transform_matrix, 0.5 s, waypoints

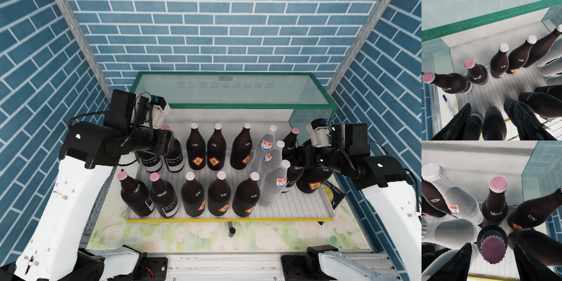R 306 -274 304, 71 8 -70, 11 -99 0, 59. L 300 198 383, 66 -24 -72, -34 -94 0, 60. Camera -61 61 798, 65 -2 -76, -1 -100 1
right matrix: 0.698 0.109 0.708 0.306 0.077 -0.994 0.078 -0.274 0.712 0.001 -0.702 0.304; gripper: 0.059
left matrix: 0.676 -0.338 0.655 0.300 -0.241 -0.941 -0.237 0.198 0.696 0.002 -0.718 0.383; gripper: 0.060

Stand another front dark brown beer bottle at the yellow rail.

right matrix: 0.718 0.108 0.688 0.311 0.081 -0.994 0.072 -0.275 0.692 0.004 -0.722 0.294; gripper: 0.012
left matrix: 0.675 -0.338 0.656 0.300 -0.242 -0.941 -0.236 0.199 0.697 0.000 -0.717 0.384
